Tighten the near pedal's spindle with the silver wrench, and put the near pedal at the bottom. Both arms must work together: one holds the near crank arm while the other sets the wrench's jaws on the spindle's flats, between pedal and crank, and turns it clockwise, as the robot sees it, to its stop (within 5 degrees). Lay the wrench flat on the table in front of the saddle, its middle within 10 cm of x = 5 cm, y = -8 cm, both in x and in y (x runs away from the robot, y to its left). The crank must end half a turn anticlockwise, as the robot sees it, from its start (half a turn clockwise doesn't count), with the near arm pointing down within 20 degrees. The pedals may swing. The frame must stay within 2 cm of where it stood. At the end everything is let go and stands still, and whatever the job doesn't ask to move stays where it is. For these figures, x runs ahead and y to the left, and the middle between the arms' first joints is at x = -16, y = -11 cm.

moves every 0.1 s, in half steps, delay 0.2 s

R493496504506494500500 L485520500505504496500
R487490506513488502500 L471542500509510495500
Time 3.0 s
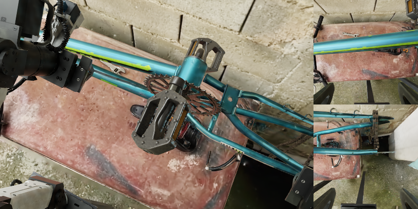C570 R578649259520590539588501453094 L458648323523588541589499454094

R474482512528476504494 L448574499519520488500
R463470517540466503494 L438580501534530482500
R450458523551458502492 L438588510545540476500
R444448529554452501495 L448586521553548476500
R443448533557448502493 L463590538555550476500
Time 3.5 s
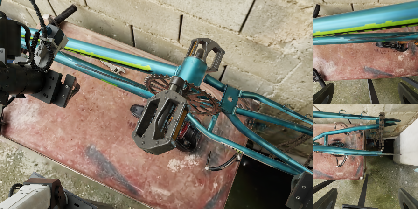C570 R576649259513587548591508460088 L445666320526588540589494455094

R443450533557448502495 L472592546558550477500
R441452534557448504493 L483594557556546479500
R437448533559446502495 L485600565555540482500
R433446534561446501493 L492602571553534482500
R430446533561448501495 L491602578551528483500
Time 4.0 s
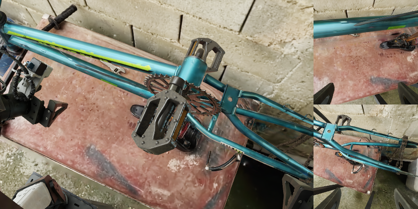C570 R568644263495569572597520487077 L434694322546574548579489440094

R427446534563448502493 L491600582551522483500
R424444533563450502495 L489600584550518485500
R418446534563450502492 L489598584550516485495
R413446536563448501495 L487596585548514486495
R403448541563450502492 L491586590544512487500
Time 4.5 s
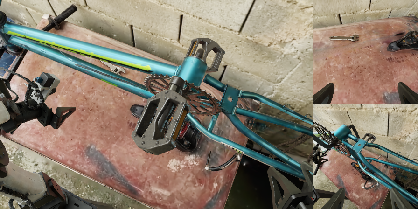C570 R560640268474547584596524516067 L432720330560562551571488431094

R401450546562452505494 L488574603545510489500
R396452549562452505492 L495558612541510492500
R399446552564454504494 L508552608533510490500
R401442554564456504491 L523544602524510489500
R395442554566456504494 L528540596518508489500
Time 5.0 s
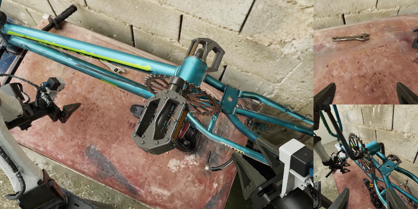C570 R541640278446517582584517552053 L430748346565549557568495427090

R403448547559460504495 L528536590511506488500
R415456537553468503500 L531534585505504490500
R447456518542482502500 L530534583502504491500
R480454502534496501500 L530540581500502494500
R498458494523502500500 L525538566498500494500
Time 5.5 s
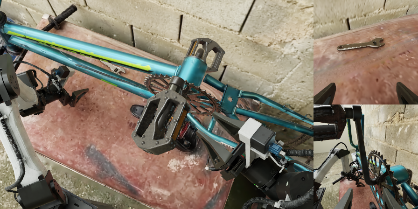C570 R523639288425495566566504575044 L433758364568543559565501424090

R499476496513502500500 L520534548496500495500
R500488500505504503500 L516522525494500495500
R501492502 L510514514496500495500
R501496504 L509510504496502495500
L510510499496502495500
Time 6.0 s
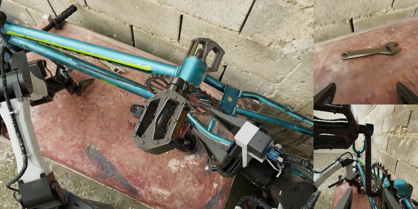C570 R522634288424488564565494576044 L436763376569542559565501424090

L510510499
L510510499
L510508499
L508502498
L506498498
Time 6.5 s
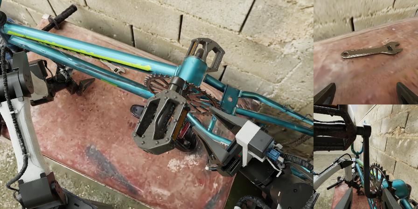C570 R522633289425487565566495575044 L437764376569542559565500424090

L502496499
L502496499
hold
hold
hold
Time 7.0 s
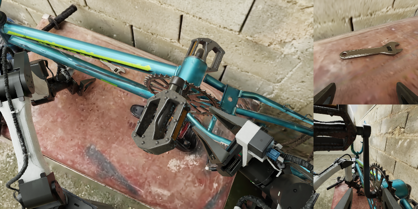C570 R522633289425487565566495575044 L437765376569542559565499424090

hold
hold
hold
L505504509500504500500
L508506521500508500500
L514510535499512498500
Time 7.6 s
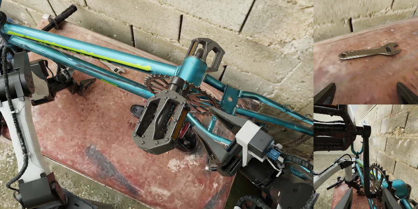C570 R522633289425487565566495575044 L437764376570541558564499424090

L524516539499516498500
L529522535498520499500
L531524528496520499500
L524522512493514498500
L522520504493512498500
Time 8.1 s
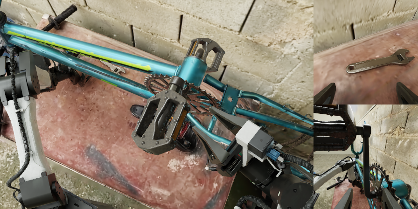C570 R522633289425487565566495575044 L440765386574539554559501419090

L521522502493510498500
L520520505496510499500
L522516504496508501500
L520512503498508501500
L520514503498506501500
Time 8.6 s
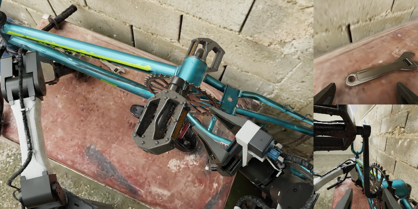C570 R522633289425487565566495575044 L443767391578539549554499416090

L515514502
L515514500498504501500
L515514502498504501500
L511510501
L508508498
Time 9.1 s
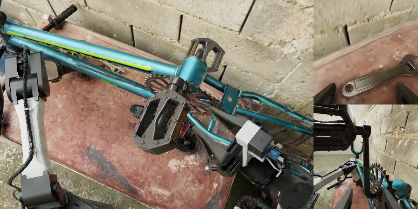C570 R522633289425487565566495575044 L446768392579539547551499414090

L505508494
L503508495
L503508495
L503508495
L501504498
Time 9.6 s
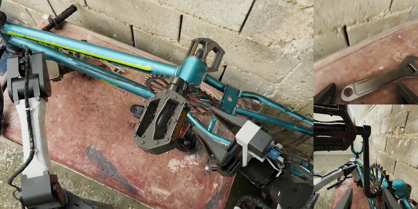C570 R522633289425487565566495575044 L447769393580539546551498414090

hold
hold
L506504500501502502504
L508506500
L510510499
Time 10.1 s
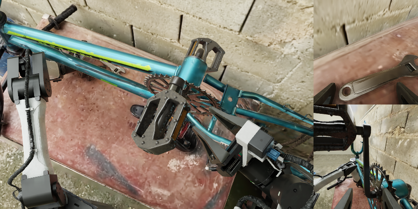C570 R522633289425487565566495575044 L447769392580539546550498414090

L510512499
L512514497
L513518494
L515518487
L518518482
L515516464
L515516450
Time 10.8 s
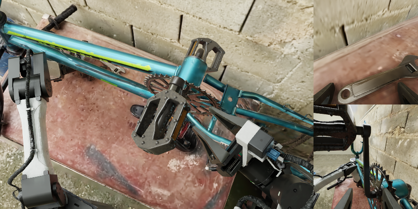C570 R522633289425487565566495575044 L448769392580539545549499413093

L506514434495498504500
L495514426492496509500
L487514420491498511500
L479512427489498514500
L476512440489496514500
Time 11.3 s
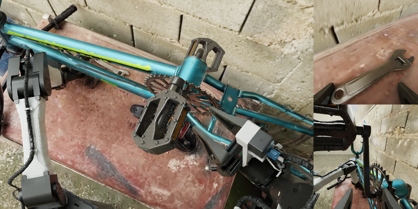C570 R522633289425487565566495575044 L451769385582536544547501412093

L474512447489496514500
L474512453489496514500
L475512457489496514500
L476512461489494514500
L477510465489494514500
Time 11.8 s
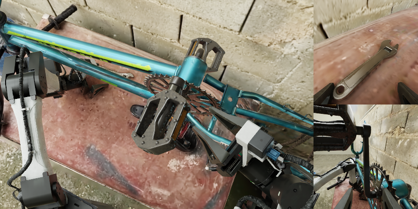C570 R522633289425487565566495575044 L451769374583538541544501410093

L478510467489494514500
L480510468490496515500
L480510466490496515500
L479510471489496514500
L480510475489496514500
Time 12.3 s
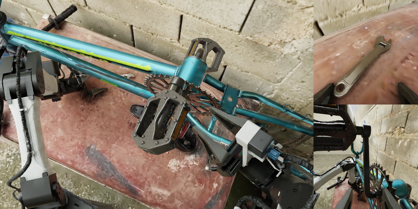C570 R522633289425487565566495575044 L450769370582540540543501410093

L479510479489494512500
L480510481491494511500
L480510483491494511500
L480510483491494511500
L480510483491494511500
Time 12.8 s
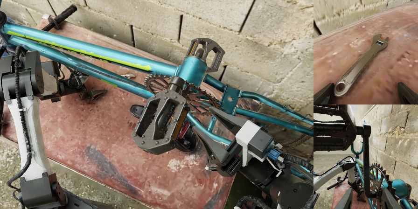C570 R522633289425487565566495575044 L450769368582541539542501409093

L480510483491494511500
L480510483491494511500
L490502493493498506500
L498494501497502503500
L504494513
L505494524495500504500
L508496529495500504500
L507500517493498504500
L506508507490496503500
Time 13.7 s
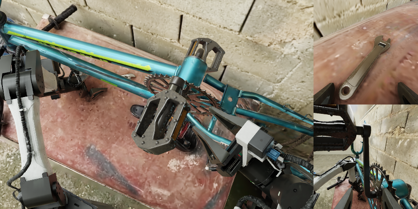C570 R522633289425487565566495575044 L450768371583542537540502408093

L504514501488494503500
L506514507490494501500
L507512510492494502500
L506508513492494502500
L501508510494494502491
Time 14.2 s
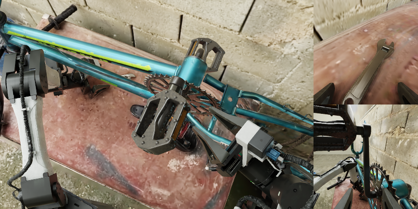C570 R522633289425487565566495575044 L453769373583542536539502408093

L495508510497494503491
L493508506497494503460
L493506506497494503460
L493506504497494503460
L493506504497494503460
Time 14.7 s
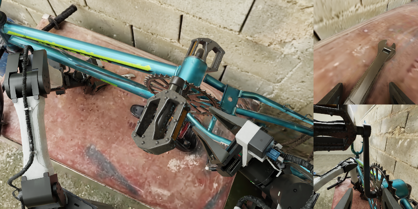C570 R522633289425487565566495575044 L454769374583542535539500408058

L493506504497494503462
L493506504497496503478
L494506502497496503478
L494506502497496503478
L494506502
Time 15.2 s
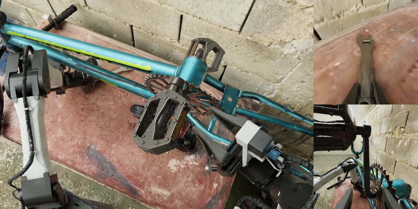C570 R522633289425487565566495575044 L454769374583543536540500408023

L494506502
L494506502
L494506502
L496504499
L496504499
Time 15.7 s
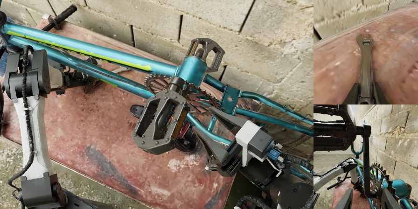C570 R522633289425487565566495575044 L454769374583543536540499408023

L498504499
L498504501
hold
L498504501
L493496492
L489490482501502502490
L473482441
L455474403
L440470374
L438468364
L442468367505510496490
L450468363507514494490
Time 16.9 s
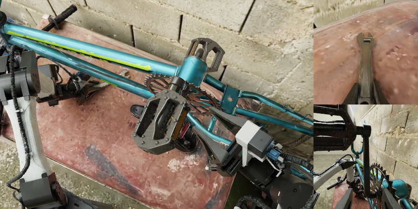C570 R522633289425487565566495575044 L449769363581546537542499409023

L456474371506516492490
L464480375504514491490
L482484401502512491490
L500490423501512489490
L516492447500510487490
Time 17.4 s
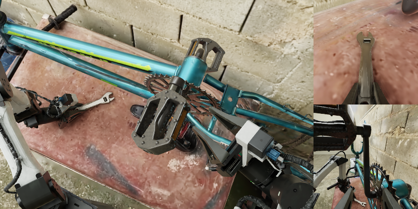C570 R522633289425487565566495575044 L434769341580548536541502409023

L521496465500508487490
L521496471499506488514
L521496473497504488506
L521496473495504489505
L519496474493504490500
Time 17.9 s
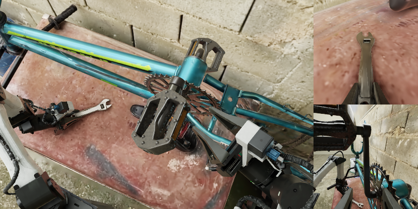C570 R522633289425487565566495575044 L432769334581547535537504407023

L518496476495504489500
L518496476495502489500
L515496479495502491500
L513496482496502493518
L513496482496502493518
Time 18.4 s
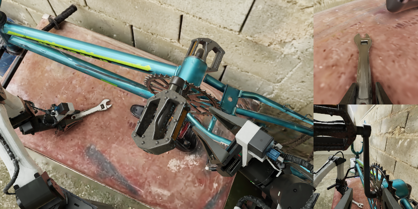C570 R522633289425487565566495575044 L433769333583545534537503407029

L511496482494502493510
L512496484494500493500
L512496484496500493500
L511496486496500495500
L508486491
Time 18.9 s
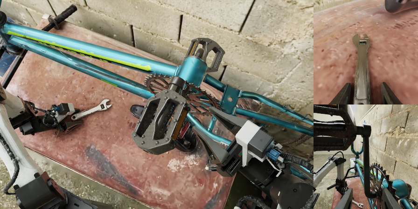C570 R522633289425487565566495575044 L433769333583545533536502407046

L507474494
L505456494
L503438497
L495430504485496500500
L486426515471492502500
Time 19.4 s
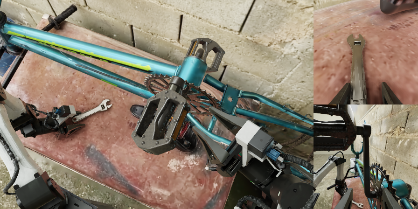C570 R522633289425487565566495575044 L435769329584545531535499406046

L480436516444480508500
L481444512422470512500
L485452504405456517500
L489458499396446522500
L487462500398432530500
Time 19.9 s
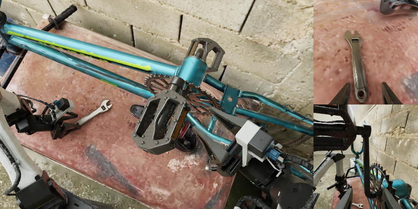C570 R522633289425487565566495575044 L433763326579557522540479411046

L485464500402422535500
L484464503411412538500
L482468509419404542500
L481468512430396545500
L482470516439390547500
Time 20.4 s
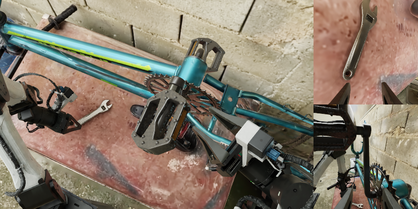C570 R522633289425487565566495575044 L432760321561579501571446455046

L481472522449382548500
L480474531461378551500
L480476539473374552500
L479476544482370551500
L480478547491366548500
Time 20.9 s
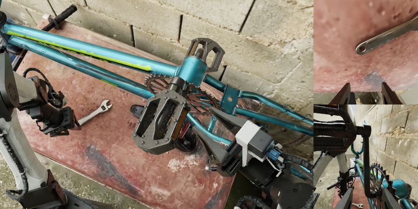C570 R522633289425487565566495575044 L432758316534593487590472533046

L482478551499364546500
L484478553506360542500
L485478556512358540500
L488478558516360535500
L488480558520362532500
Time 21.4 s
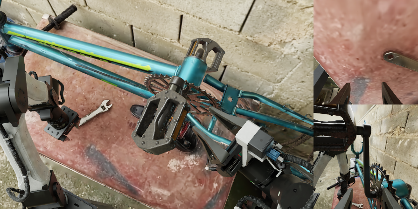C570 R522633289425487565566495575044 L430759315512598486547507588046

L491478557524378524500
L493478556524394518500
L495476556524426512500
L498474557525454507500
L499474554524474503500
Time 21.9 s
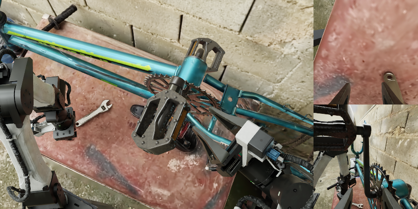C570 R522633289425487565566495575044 L428760316501599488478512597046

L501474552523484502500
L502474551523490502500
L502474549523492502500
L502476543519494501500
L502486529512496499500
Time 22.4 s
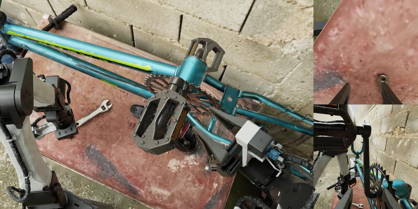C570 R522633288425487565566495575044 L428759318500600492465508593046

L501496512
L502500506
hold
hold
hold
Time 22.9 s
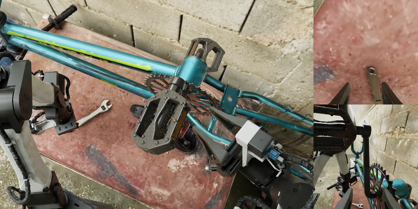C570 R522633288425487565566495575044 L428757322499600498462501593046

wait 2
R498498501500498500500 L502502508500500500510
R495498504 L503506512500500500510
R492498507500496500500 L504508515500500500505
R490496509502494499500 L508514512
R493496512 L508518506
R496494514 L509522502494498500510
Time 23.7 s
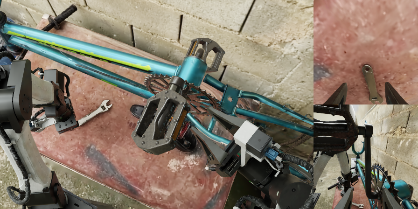C570 R521633288425487564565495576044 L428756325499600501462499593056

R494488514504496499500 L508524500493498498510
R494484514504496499500 L509524502493498498505
R494482514506494498500 L509524502494498500500
R494482514506496498500 L510522499494498500500
R493482512506496498500 L510522497494498500510
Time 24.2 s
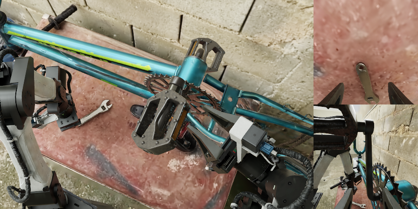C570 R519635290423488563564497577044 L429757328500600502462499592065

R491482513506496498500 L508524500494498500510
R492482515506496498500 L509526502494498500505
R492484517504496499500 L509526502494498500500
R494484516504496499500 L508524500494498500500
R494484516504496499500 L508524498493498498508
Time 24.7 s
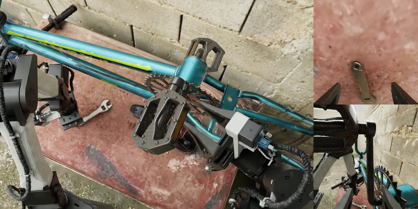C570 R518634291421487560561496579044 L429759331500600502461498592074

R490484517504496499500 L508526498493498498508
R489486518504496499500 L509526495493498498505
R487486520 L509528495492498500500
R490486522504496499500 L510528497492498500500
R494488521 L509524495494500500500
